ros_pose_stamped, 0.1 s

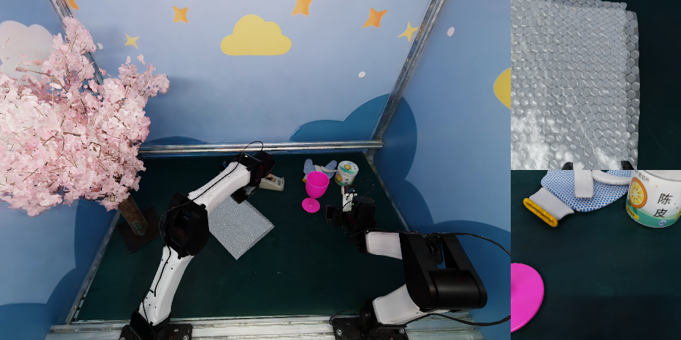R 385 -315 70, 85 -1 -53, 0 -100 1, 97. L 431 73 108, 36 28 -89, 70 -71 6, 28. Camera -125 17 812, 70 -1 -72, -3 -100 -1
right_pose: {position: {x: 0.3853, y: -0.3146, z: 0.0695}, orientation: {x: 0.876, y: 0.001, z: 0.483, w: 0.005}}
right_gripper: {position: 0.0975}
left_pose: {position: {x: 0.4307, y: 0.0734, z: 0.1083}, orientation: {x: -0.896, y: -0.377, z: -0.228, w: 0.062}}
left_gripper: {position: 0.0281}

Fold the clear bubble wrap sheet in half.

right_pose: {position: {x: 0.3853, y: -0.3146, z: 0.0696}, orientation: {x: 0.876, y: 0.001, z: 0.483, w: 0.005}}
left_pose: {position: {x: 0.4082, y: 0.0861, z: 0.1454}, orientation: {x: -0.894, y: -0.378, z: -0.232, w: 0.057}}
left_gripper: {position: 0.0408}
